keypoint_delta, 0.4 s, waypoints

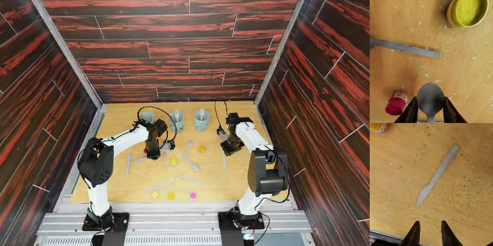R 223 783 415, 0 100 -1, 88 1 48, 28. L -174 820 418, -2 100 -3, 22 -2 -98, 31. Camera 881, -1 78 62, 100 1 0

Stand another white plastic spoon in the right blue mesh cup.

R500500500496499498504500502 L525396540599482564584475548
